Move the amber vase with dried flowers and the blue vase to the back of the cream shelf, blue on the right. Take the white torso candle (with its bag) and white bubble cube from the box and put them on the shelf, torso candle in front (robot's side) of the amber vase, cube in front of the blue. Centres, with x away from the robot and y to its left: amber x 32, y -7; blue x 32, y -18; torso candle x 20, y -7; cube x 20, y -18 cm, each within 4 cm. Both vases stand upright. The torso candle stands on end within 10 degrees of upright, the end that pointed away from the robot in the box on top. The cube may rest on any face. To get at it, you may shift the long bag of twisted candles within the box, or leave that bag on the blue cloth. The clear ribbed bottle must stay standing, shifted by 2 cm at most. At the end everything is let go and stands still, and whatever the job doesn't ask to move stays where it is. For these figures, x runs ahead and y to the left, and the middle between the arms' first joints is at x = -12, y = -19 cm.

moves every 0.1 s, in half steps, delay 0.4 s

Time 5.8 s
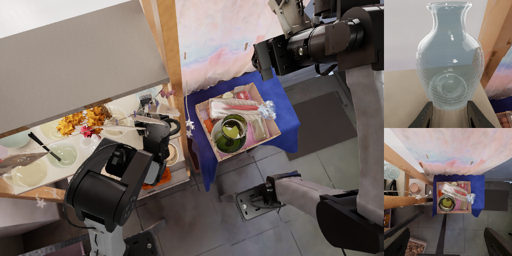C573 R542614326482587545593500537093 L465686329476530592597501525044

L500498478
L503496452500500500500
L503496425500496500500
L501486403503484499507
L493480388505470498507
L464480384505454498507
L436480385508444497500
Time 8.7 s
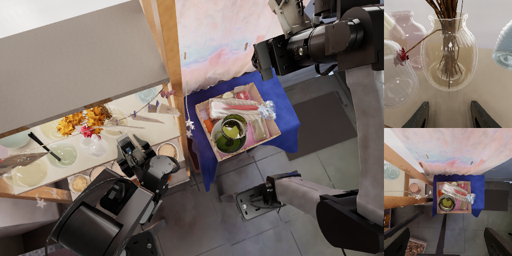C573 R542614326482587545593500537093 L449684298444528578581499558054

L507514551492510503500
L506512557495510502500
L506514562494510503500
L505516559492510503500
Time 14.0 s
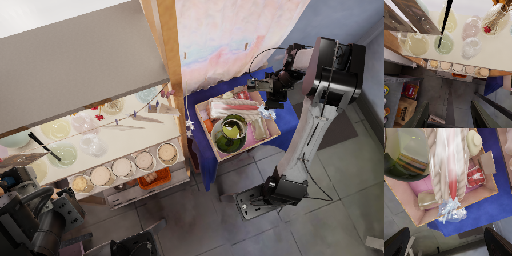C573 R571730350481598499504502600093 L427636253474585546587500549054

R487552511 L506488505506512505500
R489540512 L505490503505506503500
R492524511 L502492501505502503500
R494512512 L502492501
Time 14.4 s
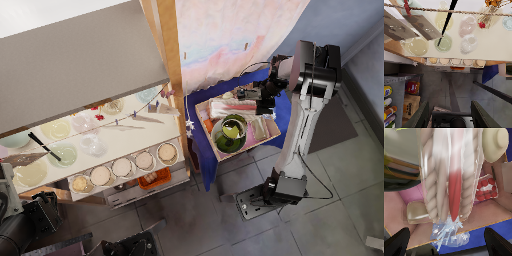C573 R567744349482598497499503600093 L425630253482587546592498539054

R494506511 L500492500
R495506513 L500494500
R494506511 L500496500
R494506511
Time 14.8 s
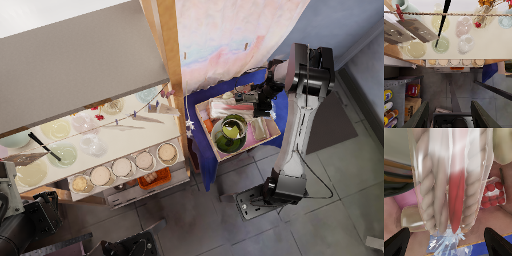C573 R566750349482598497498503600093 L425630253484586547594498535054

R495506506
R496504503
hold
hold
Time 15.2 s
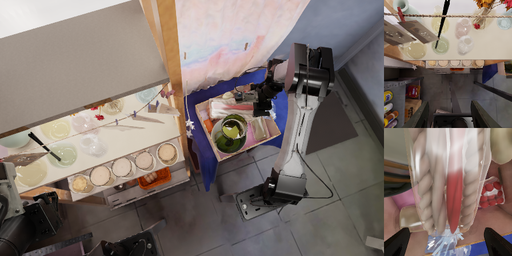C573 R566750350482598497498502600093 L426629253483586549594498535054

hold
R497506501
R495512497
R493512496
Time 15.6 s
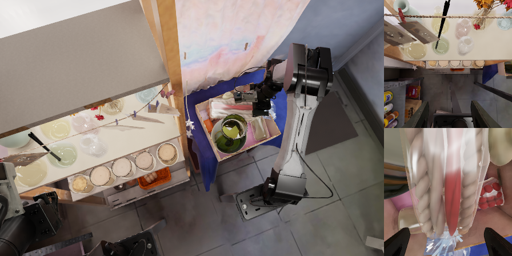C573 R566751350482598498499502600093 L425629253483586549594499535054

R492514494
R493514496499498502500
R493512496
R495512497
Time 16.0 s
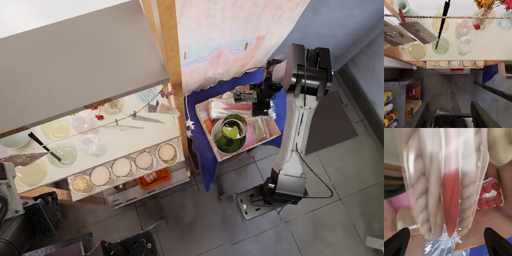C573 R565752351483598498499502600093 L425629253483585549594499535054

R492512498
R494512499
R495512497
R495514497
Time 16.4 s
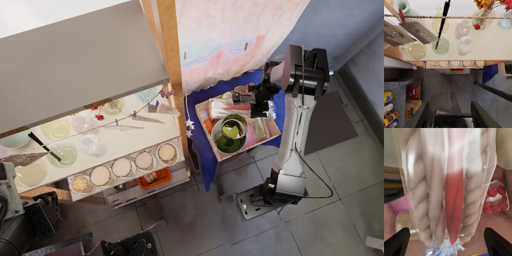C573 R565754350483598497499502600093 L425629253483585549594499535054

R496512500
R494514499
R494514499
R494512499
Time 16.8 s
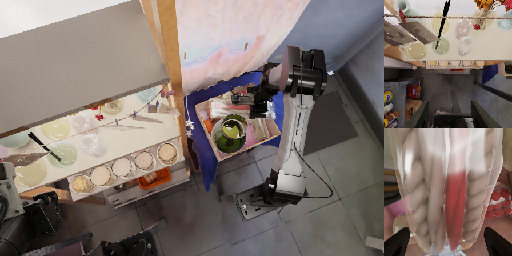C573 R564756350483598498498502600093 L425629253483585549594499535054

R494512499
R494514499
R496512500
R496508498
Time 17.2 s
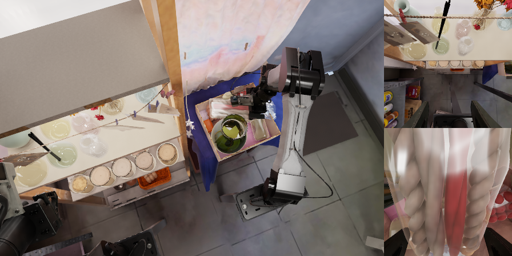C573 R564759350483598498498502600093 L425629253483585549594499535054

hold
hold
hold
hold
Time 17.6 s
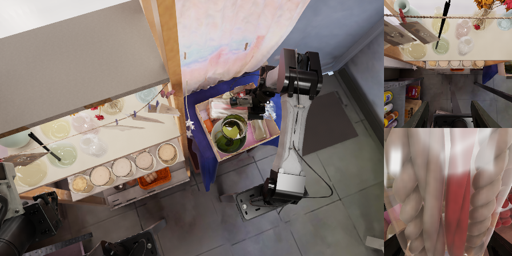C573 R563761350483598497498502600093 L425629253483585549594499535054

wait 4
R497500501500500500485
R498500499500500500485
R498500499500500500487
R498500499500498500487
R498500499500500500487
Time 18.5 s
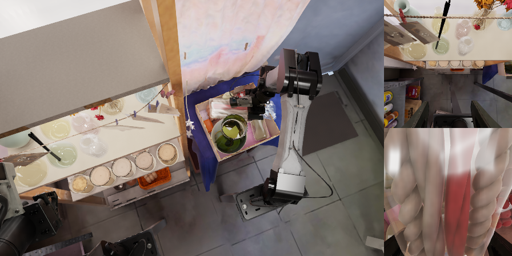C573 R563761350482598498498502600091 L425629253483585549594499535054

R504474502
R508450502
R511426506
R517404511
R522394518
R525390526507498499490
R524414528510498498490
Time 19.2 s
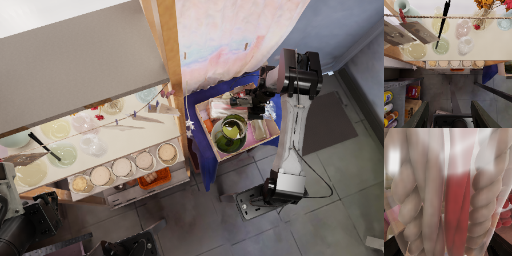C573 R563760349482598497498503600091 L425629253483585549594499535054

R521438525510498498490
R518460516507500499490
R516468508
R515466510
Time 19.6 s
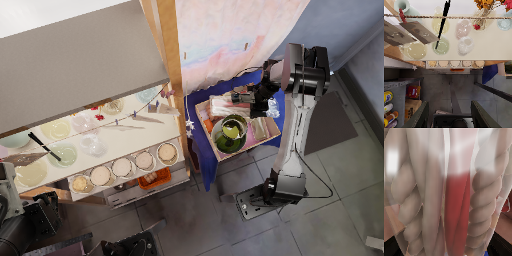C573 R563749349482598494498505600091 L425629253483585549594499535054

R515466510
R513470514
R510476516
R503488508
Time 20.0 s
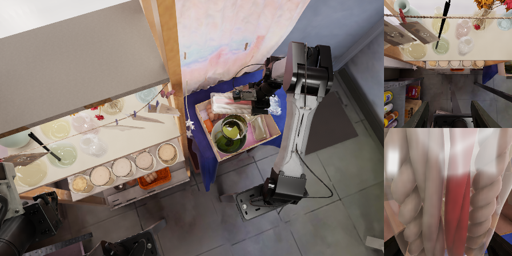C573 R564747350482598496497504600091 L425629253483585549594499535054

hold
hold
hold
hold
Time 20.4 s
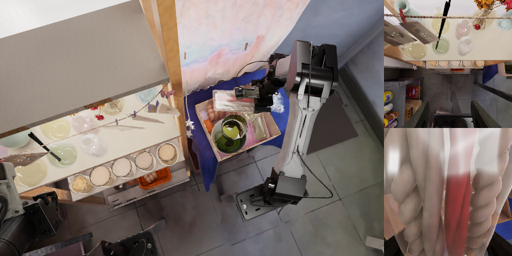C573 R566743352482598498498501600091 L425629253483585549593499535054

R523500499500512500490
R546500502500524500490
R583498505500544500490
R607496511500558500490
R615496517500566500490
R613498525503570499490
R599506527501570498490
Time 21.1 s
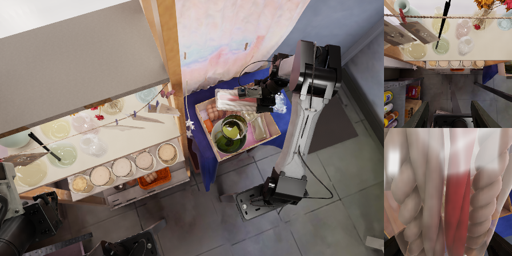C573 R570743351482598499503502600091 L425629253483585549593499535054

R584516517497570501490
R566530512495572502490
R552542505495572502490
R538552502492574503490
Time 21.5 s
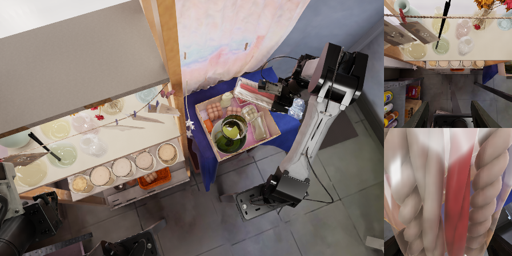C573 R591740353484599507540500592091 L425629253483585549593499535054

R529554504493574501490
R526562511494568499490
R524568510496562498490
R521584507496550498490
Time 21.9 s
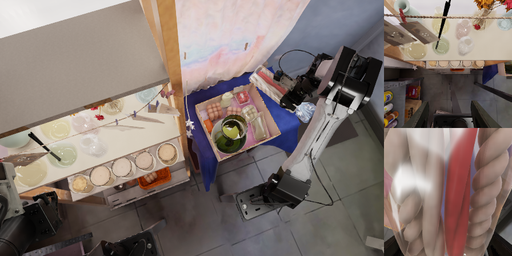C573 R601741355488599510568501573091 L425629253483585549593499535054

R515594501496542500490
R513608498496530500490
R508616497498522499490
R506614497498516499490
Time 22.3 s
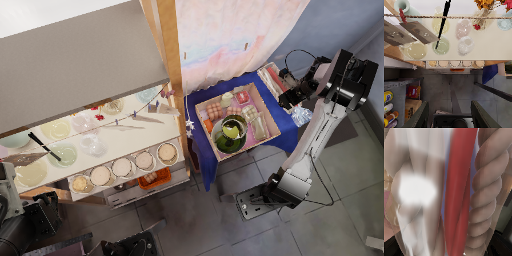C573 R604748357492599512586501551091 L425629253483585549593499535054

R505606496498512499490
R505588498499510497490
R506572501502508496490
R508554502502506496490
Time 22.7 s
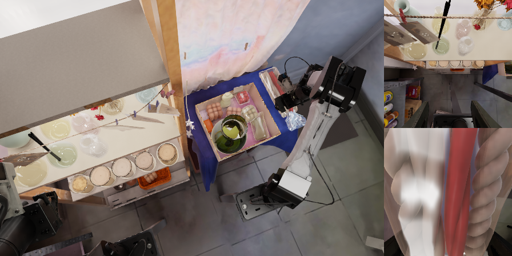C573 R604763356493599511591502541091 L425629253483585549593499535054

R505546503
R504536500
R504532497
R503528495
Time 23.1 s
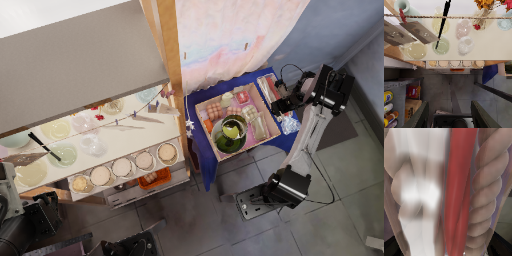C573 R604773356493599511592502539091 L425629253483585549593499535054

R503528495
R503528495
R503528495
R500524491
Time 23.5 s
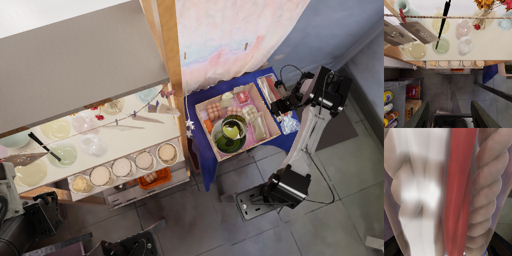C573 R605774357493599511592502539091 L425629253483585549593499535054

R501514494
R502504501
R500504500
R500504500
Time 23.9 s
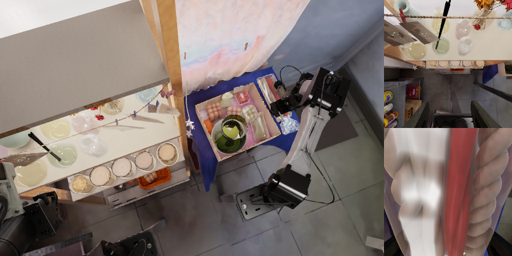C573 R605776356494599511592501539091 L425629253483585549593499535054

R499504497
R499504497
R497504496
R497504496
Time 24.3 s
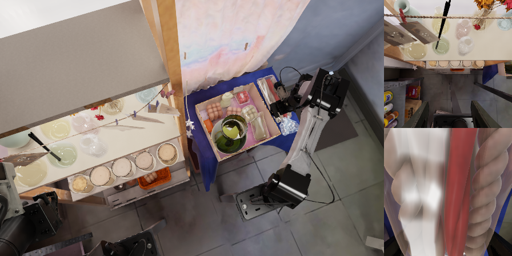C573 R605777356495599511593501537091 L425629253483585549593499535054

R497504496499498502514
R497502496
R497502496
hold
hold
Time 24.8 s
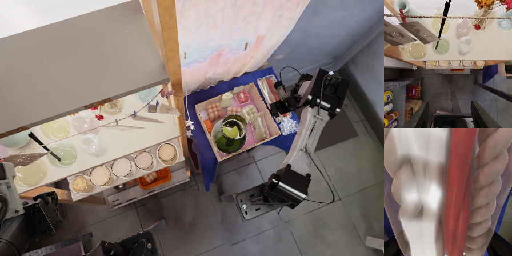C573 R605777356495599511593501537091 L425629253483585549593499535054

hold
R503486511
R509474523
R510468523
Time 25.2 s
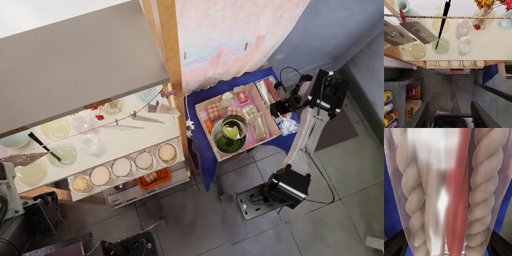C573 R605777356494599511593501537092 L425629253483585549593499535054

R509466518
R508456515
R507442517
R509414518
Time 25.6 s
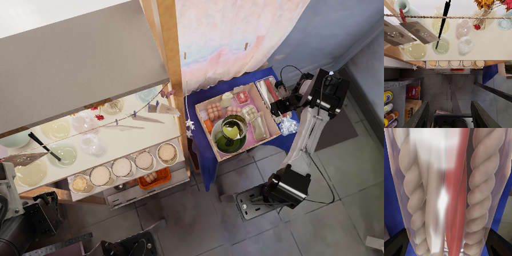C573 R606776357493599510593502538092 L425629253483585549593499535054

R510388523
R508372524505506496500
R504368522505510496500
R481392510497530496495
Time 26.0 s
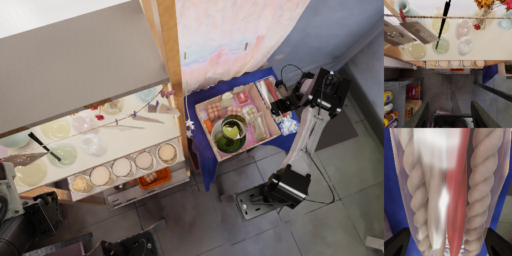C573 R605774357493599509593503538092 L425629253483585549593499535054

R463416501493546496495
R444440491486564497492
R430452486483576498494
R431456489482584495492
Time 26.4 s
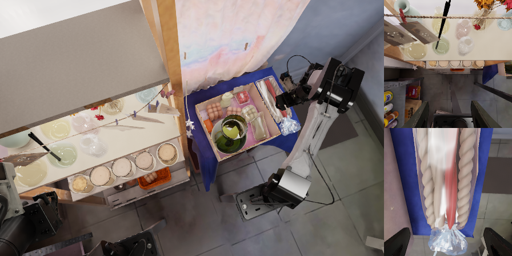C573 R606756359494599511594502534090 L425629253483585549593499535054

R436456489483590493494
R441458492485592494494
R439462491485594494500
R439470491486594497500
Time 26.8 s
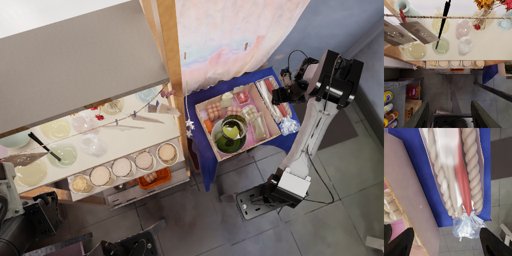C573 R597752356494600504599505508081 L425629253483585549593499535054

R436476489486594497500
R433480490487594500500
R430484491487594502500
R432486492489586503500
